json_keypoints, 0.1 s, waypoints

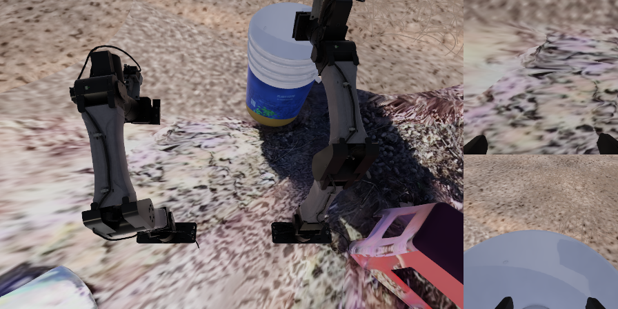R 531 -212 417, 97 3 -26, 3 -100 0, 62. L 272 270 283, 45 -1 -89, 1 -100 1, 92. Camera -162 15 859, 47 -1 -88, 0 -100 1
{"right": {"points": [415.4, -215.5, 448.3, 530.0, -171.0, 417.3, 532.6, -252.7, 417.5]}, "left": {"points": [217.6, 270.7, 390.3, 272.5, 213.5, 284.3, 271.7, 325.5, 282.7]}}

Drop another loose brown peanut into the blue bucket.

{"right": {"points": [365.5, -215.0, 449.0, 480.2, -170.6, 417.6, 482.3, -253.1, 417.2]}, "left": {"points": [217.4, 270.6, 390.5, 272.4, 213.5, 284.4, 271.6, 325.5, 282.8]}}
